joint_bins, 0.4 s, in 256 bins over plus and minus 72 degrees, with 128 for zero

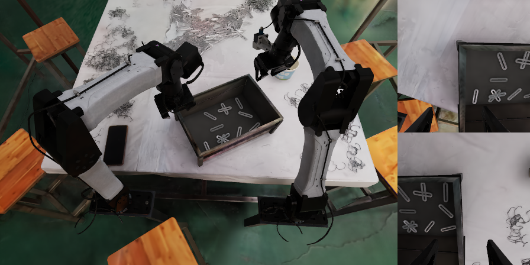R joints 9 125 126 -86 -6 -17, 430 -194 168, 7 12 -99, 44 -89 -7, 61. L joints -35 97 86 -75 -3 -63, 273 102 162, 9 1 -100, 46 -89 3, 62. Camera -83 -5 728, 45 5 -89, 6 -100 -3

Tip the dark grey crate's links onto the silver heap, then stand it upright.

128 128 129 127 128 128 162 128 128 129 128 128 128 162
